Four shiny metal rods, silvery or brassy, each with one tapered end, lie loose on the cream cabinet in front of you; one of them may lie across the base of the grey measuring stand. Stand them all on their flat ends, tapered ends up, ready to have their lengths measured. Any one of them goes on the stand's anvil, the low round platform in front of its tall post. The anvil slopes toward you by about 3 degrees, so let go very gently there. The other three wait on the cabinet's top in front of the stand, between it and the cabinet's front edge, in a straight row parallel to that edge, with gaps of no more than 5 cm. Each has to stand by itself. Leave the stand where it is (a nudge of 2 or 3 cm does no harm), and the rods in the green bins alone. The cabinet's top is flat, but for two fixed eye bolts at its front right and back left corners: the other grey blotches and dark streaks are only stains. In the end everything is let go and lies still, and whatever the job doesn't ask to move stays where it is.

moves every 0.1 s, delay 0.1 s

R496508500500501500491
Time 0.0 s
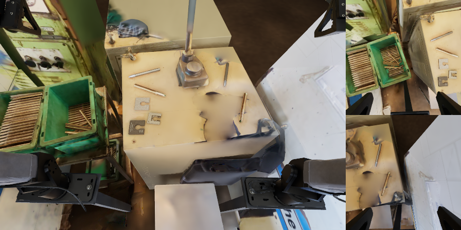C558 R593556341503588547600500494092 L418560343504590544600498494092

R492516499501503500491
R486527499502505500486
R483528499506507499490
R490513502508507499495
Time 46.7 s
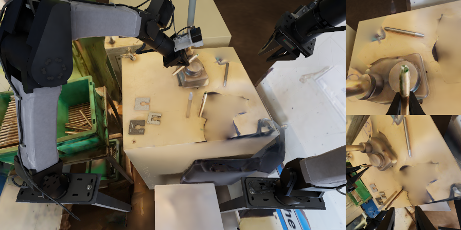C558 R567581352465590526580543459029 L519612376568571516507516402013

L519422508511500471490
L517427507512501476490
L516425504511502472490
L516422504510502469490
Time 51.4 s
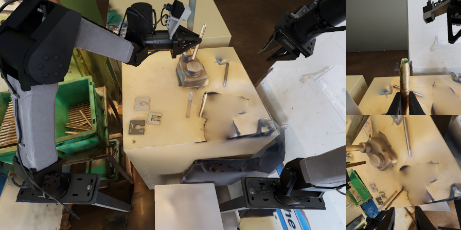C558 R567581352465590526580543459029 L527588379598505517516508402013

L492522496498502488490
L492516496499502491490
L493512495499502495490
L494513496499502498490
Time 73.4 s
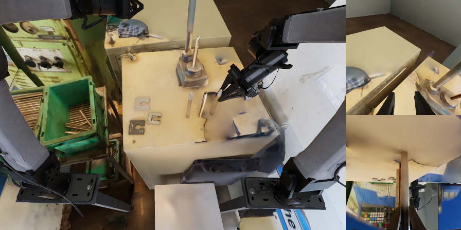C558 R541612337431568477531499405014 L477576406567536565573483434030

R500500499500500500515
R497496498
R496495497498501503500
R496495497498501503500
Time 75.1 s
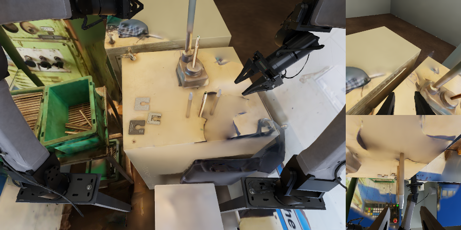C558 R556602339431568477530499405044 L477576406567536565573483434030

R502485489
R502486491
R502486491
R502488493
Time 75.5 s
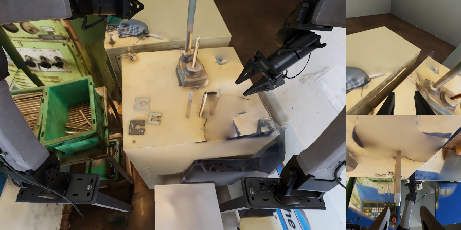C558 R556601338431568476532498405044 L477576406567536565573483434030

R502492495
R501497497
hold
hold
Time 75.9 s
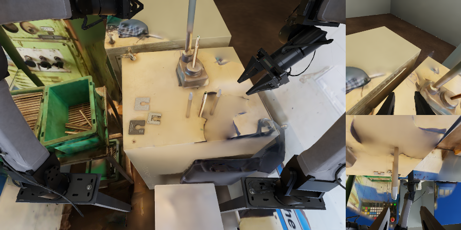C558 R556598336432569476532499405044 L477576406567536565573483434030

hold
hold
hold
hold
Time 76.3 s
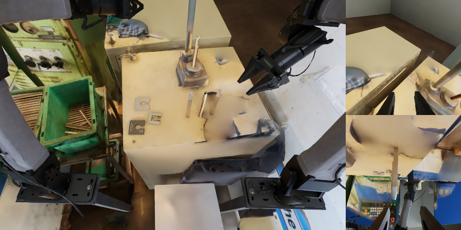C558 R556598336432569475532498405044 L477576406567536565573483434030

hold
hold
hold
hold
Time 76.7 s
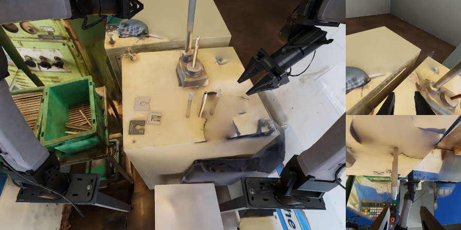C558 R556598336432569475532498405044 L477576406567536565573483434030

hold
hold
hold
hold
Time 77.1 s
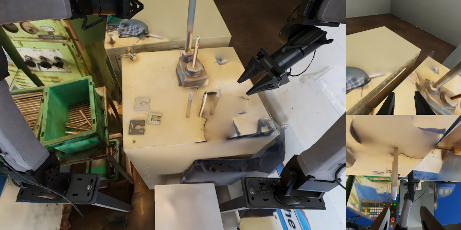C558 R556598336432569475532498405044 L477576406567536565573483434030

done
